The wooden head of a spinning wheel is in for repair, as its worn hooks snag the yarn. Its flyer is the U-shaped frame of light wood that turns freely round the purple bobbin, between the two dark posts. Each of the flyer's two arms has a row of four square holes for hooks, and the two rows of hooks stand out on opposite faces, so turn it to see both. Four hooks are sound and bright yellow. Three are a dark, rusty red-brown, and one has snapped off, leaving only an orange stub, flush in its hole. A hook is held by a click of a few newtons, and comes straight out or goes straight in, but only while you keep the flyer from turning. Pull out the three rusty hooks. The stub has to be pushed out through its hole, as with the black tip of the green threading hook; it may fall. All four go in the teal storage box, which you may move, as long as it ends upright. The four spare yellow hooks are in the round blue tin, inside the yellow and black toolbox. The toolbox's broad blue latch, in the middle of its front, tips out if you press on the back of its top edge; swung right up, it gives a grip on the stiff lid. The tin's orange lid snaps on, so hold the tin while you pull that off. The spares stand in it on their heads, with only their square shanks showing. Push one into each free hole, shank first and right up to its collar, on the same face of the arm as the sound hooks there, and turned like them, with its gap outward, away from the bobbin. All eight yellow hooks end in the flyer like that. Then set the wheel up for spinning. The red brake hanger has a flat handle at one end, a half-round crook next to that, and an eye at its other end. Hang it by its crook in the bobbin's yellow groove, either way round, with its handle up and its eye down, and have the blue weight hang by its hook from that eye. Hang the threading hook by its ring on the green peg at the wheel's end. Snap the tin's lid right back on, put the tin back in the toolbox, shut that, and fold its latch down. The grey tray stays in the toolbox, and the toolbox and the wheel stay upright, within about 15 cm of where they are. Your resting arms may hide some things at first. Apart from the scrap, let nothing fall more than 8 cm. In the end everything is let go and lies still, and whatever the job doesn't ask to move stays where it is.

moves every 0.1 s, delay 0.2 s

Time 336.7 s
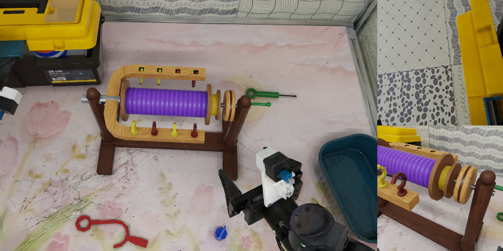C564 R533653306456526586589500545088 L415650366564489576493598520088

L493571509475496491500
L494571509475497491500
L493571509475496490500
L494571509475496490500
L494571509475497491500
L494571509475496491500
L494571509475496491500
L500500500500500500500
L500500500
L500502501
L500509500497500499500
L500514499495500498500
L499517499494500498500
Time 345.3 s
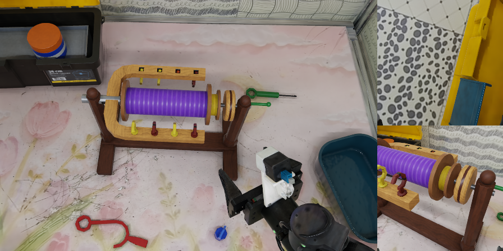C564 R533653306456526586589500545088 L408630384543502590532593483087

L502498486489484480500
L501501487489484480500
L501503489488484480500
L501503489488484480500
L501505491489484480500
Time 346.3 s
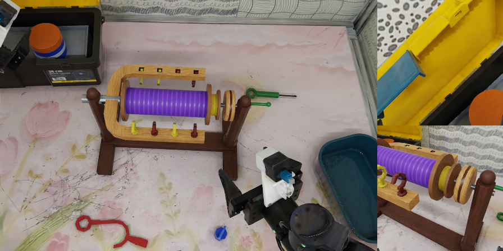C564 R533653306456526586589500545088 L416645380517523596576559472087

L500514498489484480500
L501517500488484479500
L501521502487484479500
L502522504487484479500
L499507503492488485500
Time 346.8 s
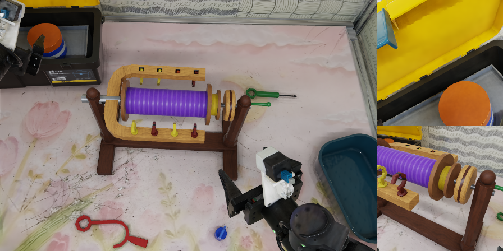C564 R533653306456526586589500545088 L419655379508537593591535478087

L498499504495488487500
L498495504497489488500
L500496506497490488500
L500495505498492491500
L499493504498493492500
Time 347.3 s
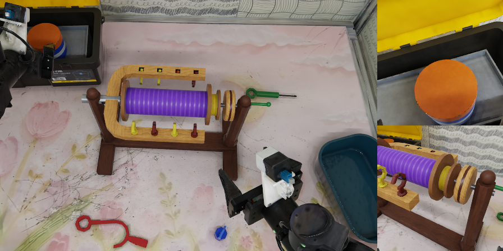C564 R533653306456526586589500545088 L421666380503549587598515487087

L498490504500494493500
L499489505500494493500
L499491505500494493500
L500491506499494494500
L500490505500495494500
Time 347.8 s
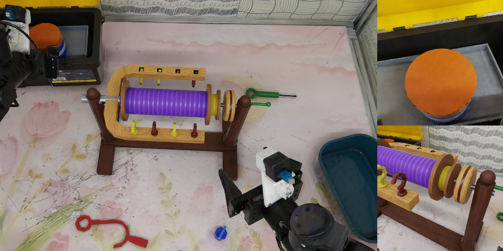C564 R533653306456526586589500545088 L421670380502555583600505493087

L499487505501496496500
L498485504503497497500
L497483505503498499500
L497482505504498499500
L497482505504498500500
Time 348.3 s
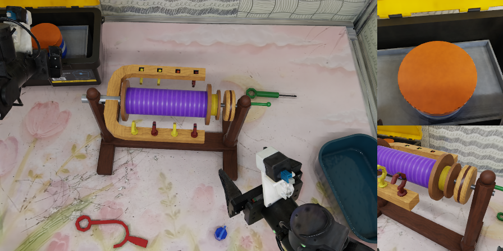C564 R533653306456526586589500545088 L422673380502558581600500497087

L497482505504499500500
L498483504504499500500
L498488502
L499493500
L499494499
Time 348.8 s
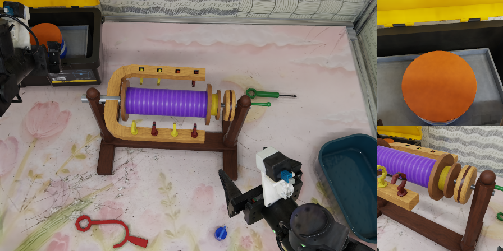C564 R533653306456526586589500545088 L422670381502557582600499498087

L499494499
L499494499
L499494499
L499494499
L499495500
L499498500
hold
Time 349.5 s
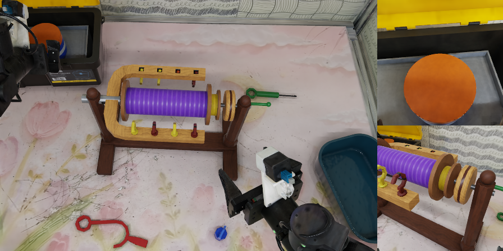C564 R533653306456526586589500545088 L422669381502556583600500498087

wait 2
L500507508
L500514516501500501500
L500514516
L500520519
L500522519
L500517518
